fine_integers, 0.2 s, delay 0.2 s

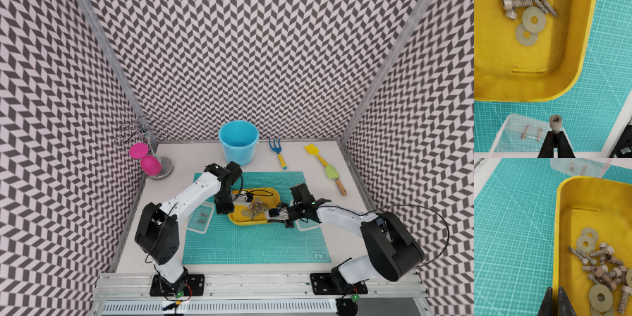R 225 -65 62, -2 79 -62, 98 14 15, 7. L 242 120 120, -9 -7 -99, -98 -17 10, 5. Camera -87 66 882, 63 1 -78, -1 -100 -2
22504,-6451,6180,-15081,-18733,-8951,706,24250,11967,11996,23165,-19527,-452,507

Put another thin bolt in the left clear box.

22510,-6444,6182,-15069,-18741,-8973,256,25092,19031,12188,23101,-19799,512,0
